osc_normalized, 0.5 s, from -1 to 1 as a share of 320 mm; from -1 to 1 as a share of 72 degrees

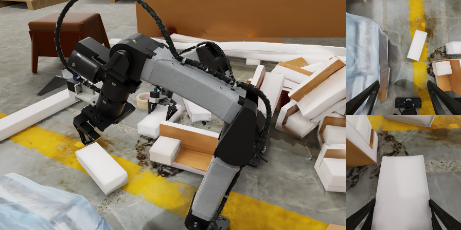R 428 -178 47, -4 69 -72, 100 4 -2, 87. L 279 277 310, 49 -1 -87, 2 -100 2, 93. Camera -143 626 684, 44 -72 -54, -85 -52 0

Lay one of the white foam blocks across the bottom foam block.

[0.135, 0.280, 0.199, -0.065, -0.044, -0.059, -0.77, 0.000, 0.000, 0.000, 0.000, 0.000, 0.000, -1.00]
